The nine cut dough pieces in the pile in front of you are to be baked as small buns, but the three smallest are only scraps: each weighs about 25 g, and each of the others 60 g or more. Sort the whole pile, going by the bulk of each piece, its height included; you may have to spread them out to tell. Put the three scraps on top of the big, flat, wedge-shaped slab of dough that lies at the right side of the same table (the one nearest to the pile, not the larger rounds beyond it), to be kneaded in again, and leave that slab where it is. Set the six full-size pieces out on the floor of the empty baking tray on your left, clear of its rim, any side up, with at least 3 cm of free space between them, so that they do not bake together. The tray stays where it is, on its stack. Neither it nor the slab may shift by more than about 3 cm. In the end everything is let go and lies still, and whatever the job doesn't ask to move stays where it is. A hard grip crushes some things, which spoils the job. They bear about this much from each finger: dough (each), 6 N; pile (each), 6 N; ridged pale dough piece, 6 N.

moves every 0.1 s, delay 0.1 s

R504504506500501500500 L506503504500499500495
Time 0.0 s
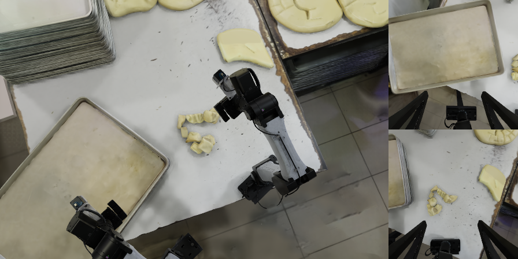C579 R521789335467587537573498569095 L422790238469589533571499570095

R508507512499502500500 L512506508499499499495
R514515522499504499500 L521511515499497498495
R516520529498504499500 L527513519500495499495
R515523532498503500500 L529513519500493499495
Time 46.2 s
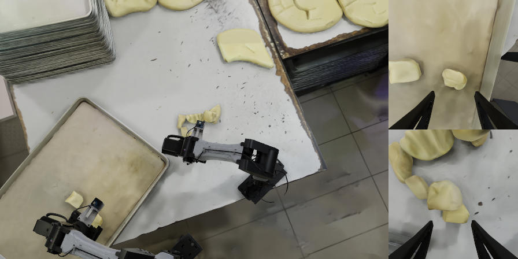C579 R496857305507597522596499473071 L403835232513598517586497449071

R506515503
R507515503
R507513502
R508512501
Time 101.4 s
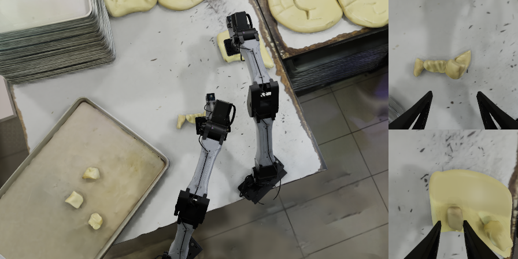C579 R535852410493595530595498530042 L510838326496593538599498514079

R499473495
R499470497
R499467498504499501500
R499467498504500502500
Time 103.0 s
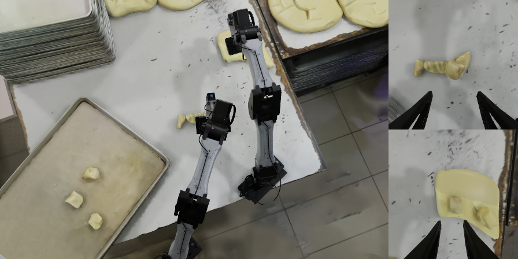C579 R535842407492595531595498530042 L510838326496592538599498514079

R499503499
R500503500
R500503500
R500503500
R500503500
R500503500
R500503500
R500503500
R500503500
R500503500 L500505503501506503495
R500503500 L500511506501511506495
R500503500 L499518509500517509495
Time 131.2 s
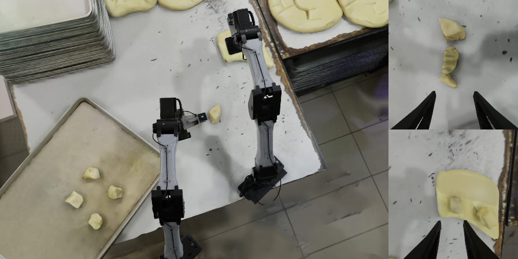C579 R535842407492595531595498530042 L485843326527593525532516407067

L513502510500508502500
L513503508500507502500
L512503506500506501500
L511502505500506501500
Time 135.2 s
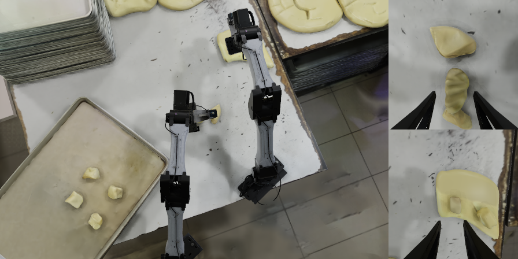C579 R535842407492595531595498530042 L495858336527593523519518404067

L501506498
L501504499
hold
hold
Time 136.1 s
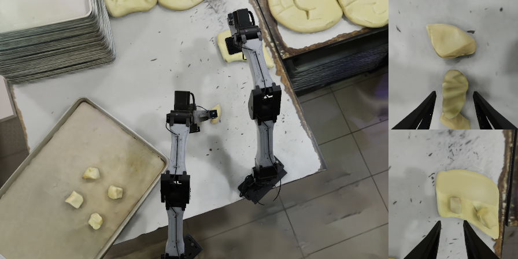C579 R535842407492595531595498530042 L496859336527594522520517404065

L500500500500500500495
L500500500500500500495
L500500500500500500495
L500500500500500500495
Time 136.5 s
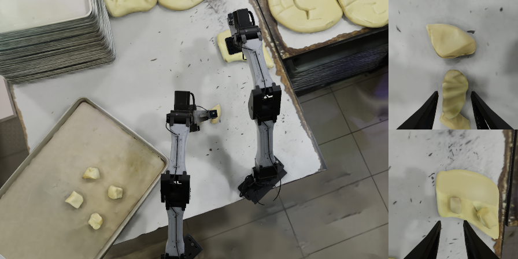C579 R535842407492595531595498530042 L496859336527594522520517404058

L500500500500500500495
L500500500500500500495
L500500500500500500495
L500500500500500500495
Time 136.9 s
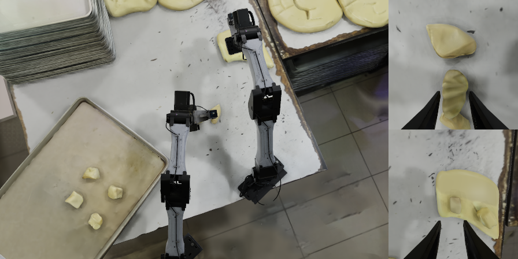C579 R535842407492595531595498530042 L496859336527594522520517404051

L500500500500500500495
hold
hold
hold
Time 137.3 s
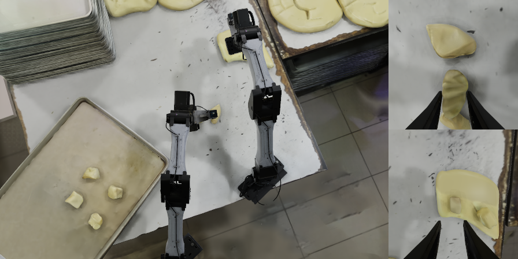C579 R535842407492595531595498530042 L496859336527594522520517404045

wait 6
L500500500500500500505
L500500500500500500505
L500500500500500500496
L500500500500500500494
hold
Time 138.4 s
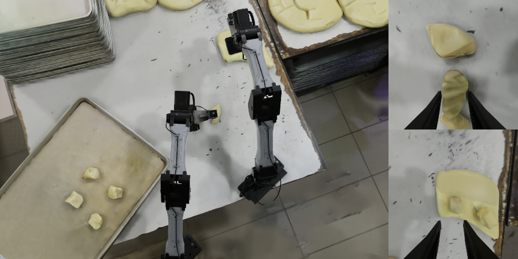C579 R535842407492595531595498530042 L496859336527594522520517404046

hold
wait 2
L500500500500500500505
L500500500500500500505
L500500500500500500496
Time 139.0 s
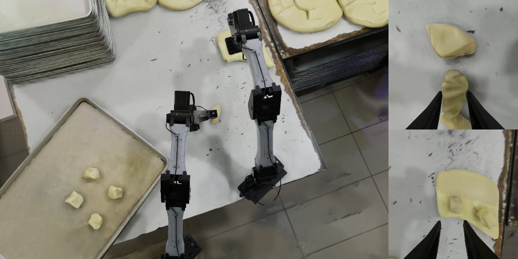C579 R535842407492595531595498530042 L496859336527594522520517404047

L500500500500500500494
hold
hold
hold
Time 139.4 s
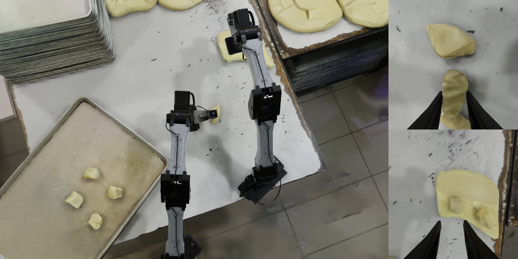C579 R535842407492595531595498530042 L496859336527594522520517404043

hold
L500500500500500500505
L500500500500500500505
L500500500500500500496
L500500500500500500494
hold
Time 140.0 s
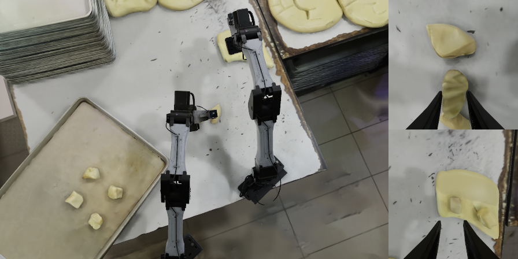C579 R535842407492595531595498530042 L496859336527594522520517404043

hold
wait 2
L500500499500500500505
L500500499500500500505
L500499500500500500496
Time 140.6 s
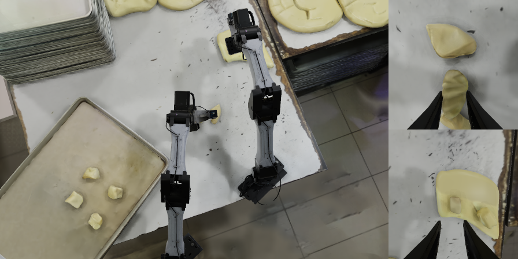C579 R535842407492595531595498530042 L496860336527594522520517404044

L500498501500500500494
L500497500
L500497499
L500497500
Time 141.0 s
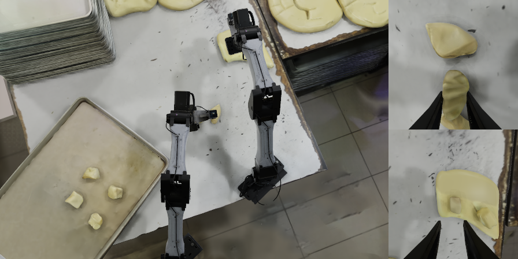C579 R535842407492595531595498530042 L495860336527594523520517404040

L500497500
hold
hold
L500500500501500500505
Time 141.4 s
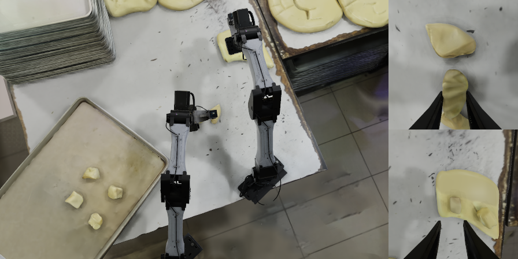C579 R535842407492595531595498530042 L495859335527594522520517403040

L500500500501500500505
L500500500501500500496
L500500501501500499494
hold
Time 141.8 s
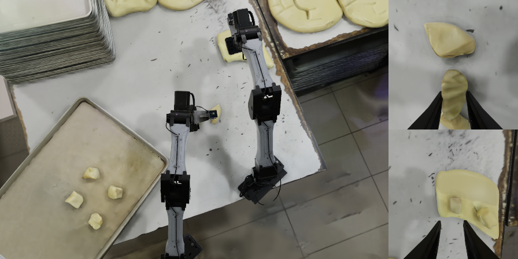C579 R535842407492595531595498530042 L495860335527594522520517404041

hold
hold
hold
L501498499
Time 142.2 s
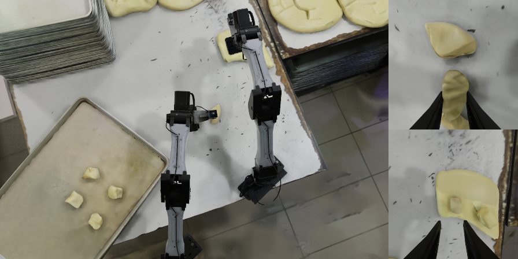C579 R535842407492595531595498530042 L495860336527594522520517404040

L501498499
L501497499
L501497499
L501497499
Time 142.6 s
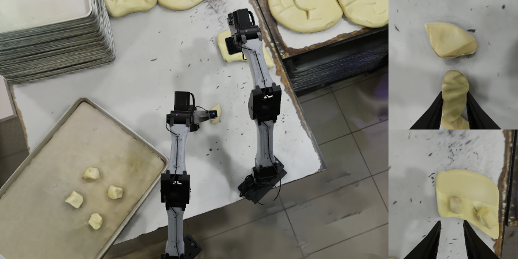C579 R535842407492595531595498530042 L496860336527594523520517404040

L501497499
L501497499
L501497499
L501497499
L501497499500500500505
L501497500500500500505
L500497501500500500496
L499497501500500500494
L499497502
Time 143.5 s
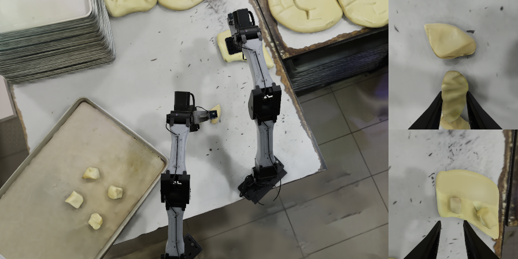C579 R535842407492595531595498530042 L496860335528593522520517404040

L499497502
L500498503
L500498504
L500499505
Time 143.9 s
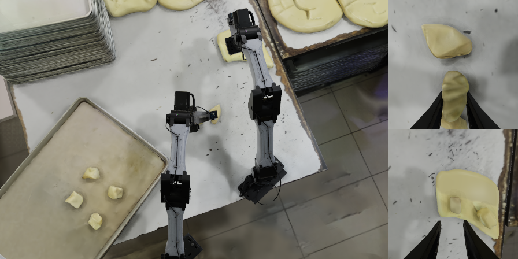C579 R535842407492595531595498530042 L496860334528594520520515403039

L499500504
L499502503
L499504501
L499504501
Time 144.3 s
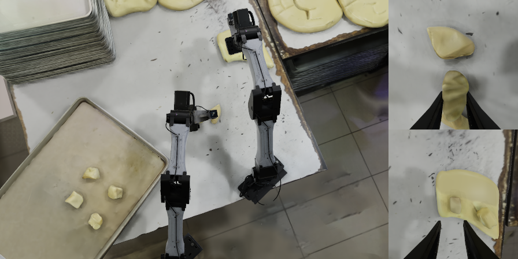C579 R535842407492595531595498530042 L496858335528593522520517403039

L499504501
L500504501
L500504501
L500504500
L499504500
L499504500
L499497499
L499490499
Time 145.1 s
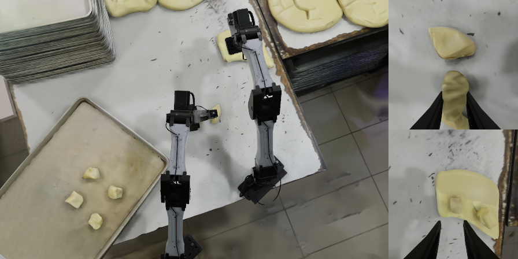C579 R535842407492595531595498530042 L496858336528593523520517404039

L499472496
L499457491
L498456485
L498459480
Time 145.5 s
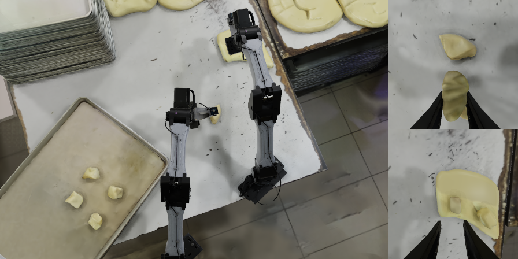C579 R535842407492595531595498530042 L496851337528593525520519404039

L498469480497500501500
L498469484
L499468491
L499470494
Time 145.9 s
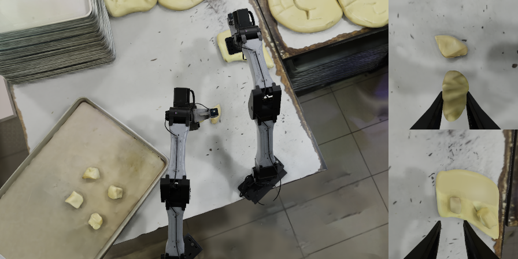C579 R535842407492595531595498530042 L496848333528594520520514403039

L499473495
L498476495
L498476496
L498478497
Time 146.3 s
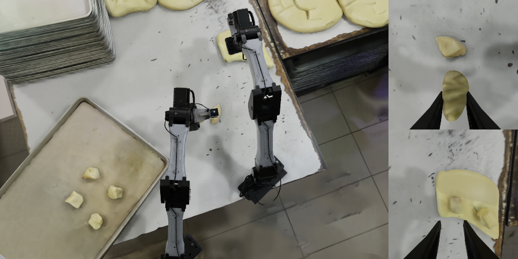C579 R535842407492595531595498530042 L496845333528594520520515403039

L499485497
L499496498
L500505498
L500509498
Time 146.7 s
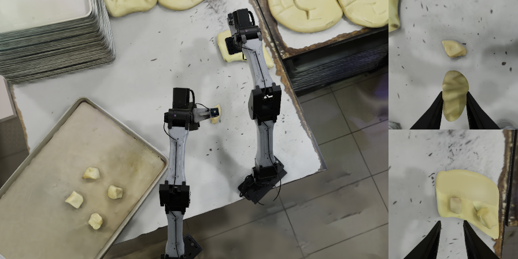C579 R535842407492595531595498530042 L496839332528593524520519404039

L500508499
L500506500
L500505500
L500505501
L500505501
L500505500
L500505500
R496501494500501500508 L493504498
R491501487500502500508 L486503496499498500500
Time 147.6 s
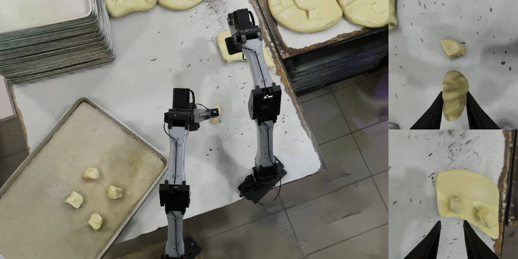C579 R535842407492595530595499530045 L496840332527593523520517404039

R483501476500504500505 L473501491499497500500
R474491471503505501500 L461493490501495500500
R470482472506505501500 L455482491505494499500
R470480474508507502500 L455471493508494499500
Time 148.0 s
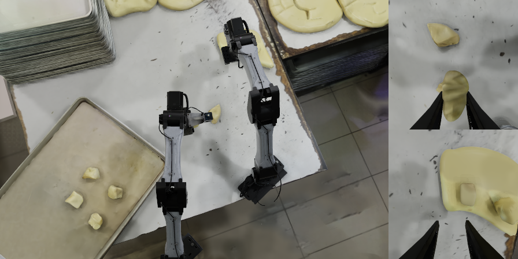C579 R530848397493597524596500528050 L488847327526595516523510403039

R473485475507508501500 L458469494509495499500
R476490474506509501500 L462472494508496499500
R475492473505509501500 L463478492506497499500
R474492471505509501500 L462481490505497499500
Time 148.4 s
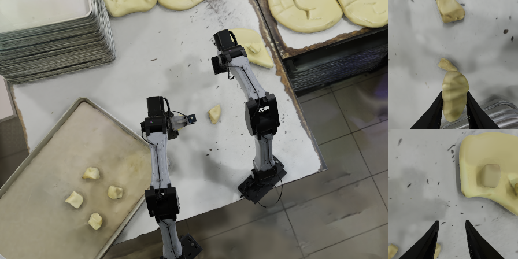C579 R521846386494596527597499524050 L473843323524595521530513405039

R475491472505509501500 L463481489505497498500
R475491471506510501500 L462480488505496498500
R476492471505510501500 L462478488506496498500
R477492471505510500500 L463478487506497498500
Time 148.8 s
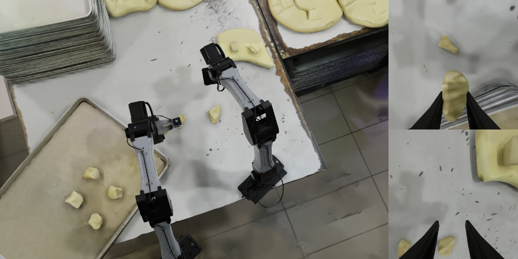C579 R513847375496596527598499519050 L460842319523595522535513407039

R476492471505510501500 L463478487505497499500
R477493470505510500500 L463479487505497499500
R478494469504510501500 L465480486504497499500
R478494469504511501500 L464479486504497498500
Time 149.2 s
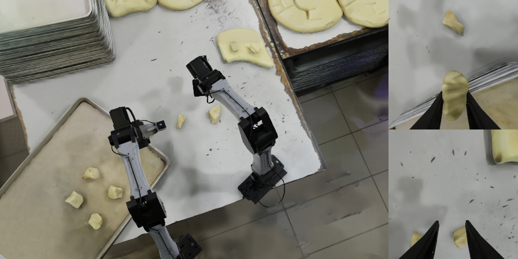C579 R504847364498596528599498514050 L446841315521595524540514409039

R478495468504511500500 L463478486505497498500
R479495469504511500500 L464477487505497499500
R480495468503511500500 L463480487504496499500
R483495466503511500500 L464483487503497498500
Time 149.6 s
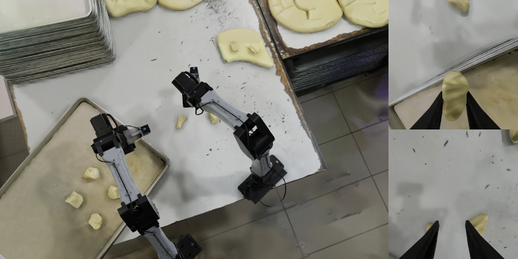C579 R495848353499595530600499508050 L433839310519594527545516412039

R484495466503511499500 L465486488503497498500
R484496465502511499500 L468502487501497497500
R483496465502511499500 L472516486499497496500
R484497468502511499500 L475523488499498495500
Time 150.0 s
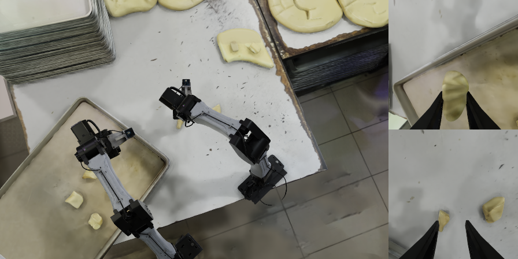C579 R487848341500595530600499502050 L420834306516594531549520415039

R486497474503510498500 L484525493500499496500
R488498481503509498500 L493526497501500496500
R495500491503507497500 L500523501501501497500
R502500498502506497500 L502519504502501497500
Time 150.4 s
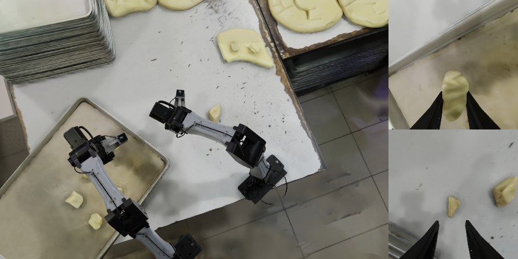C579 R480848332500595531600501496050 L414842302517594528551516415039

R505499502502504497500 L500511505503500498500
R504498503502503497500 L501508504503500498500
R504498503503502497500 L502504503502500498517
R503498503503502497500 L502501503502500497517
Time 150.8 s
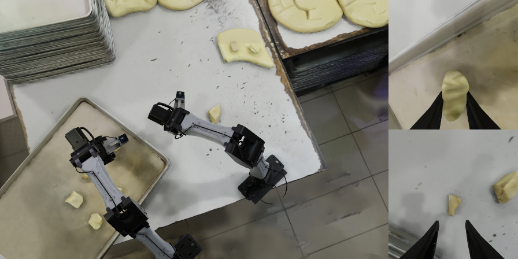C579 R480848331502595531600501493050 L414846302517594529550517415042

R503499502502501498500 L502500502502500497510
L503500502502500497500
L502500502
hold
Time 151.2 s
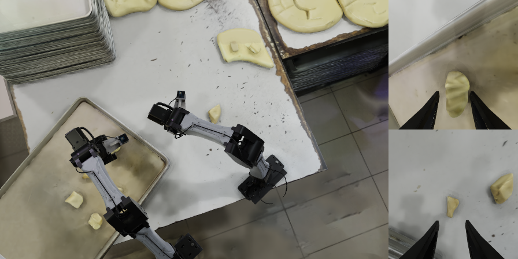C579 R481847332504595532600499491050 L415845303518594530550518415055

hold
L499502499
L498495496
L496489494
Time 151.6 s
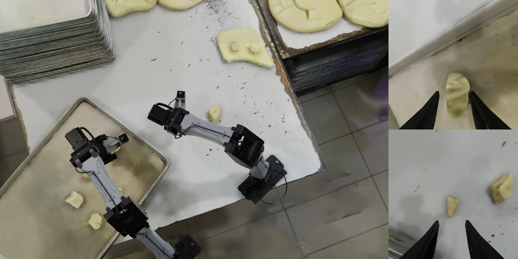C579 R481847332504594533600499491050 L415845303519593531551518416055

L495482492
L495477492
L497477492
L499479492
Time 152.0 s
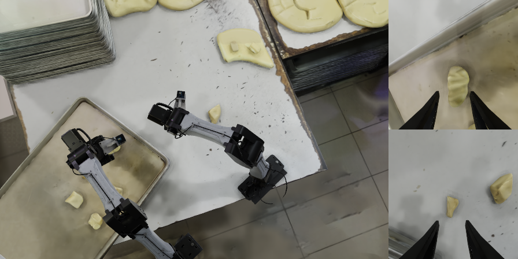C579 R481847332504594533600499491050 L413842302519593532551518416055

L500481493
L501483493
L500484494
L500487494
